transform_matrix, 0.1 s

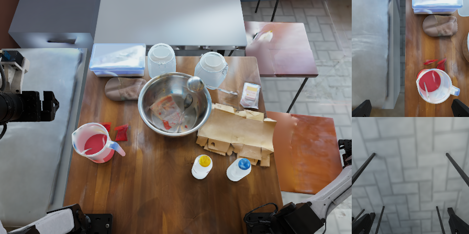R 269 -738 -209, 0 0 -100, -99 10 0, 93. L 271 356 325, 48 0 -88, 0 -100 0, 95. Camera -2 24 861, 41 -2 -91, -1 -100 1
right matrix: -0.102 -0.995 -0.001 0.269 -0.995 0.102 0.000 -0.738 0.000 0.001 -1.000 -0.209; gripper: 0.093
left matrix: 0.877 -0.002 0.480 0.271 -0.001 -1.000 -0.001 0.356 0.480 0.000 -0.877 0.325; gripper: 0.095

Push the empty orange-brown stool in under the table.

right matrix: -0.100 -0.995 -0.002 0.271 -0.994 0.100 0.047 -0.724 -0.047 0.007 -0.999 -0.210; gripper: 0.094
left matrix: 0.877 -0.002 0.481 0.271 -0.001 -1.000 -0.001 0.356 0.481 0.001 -0.877 0.325
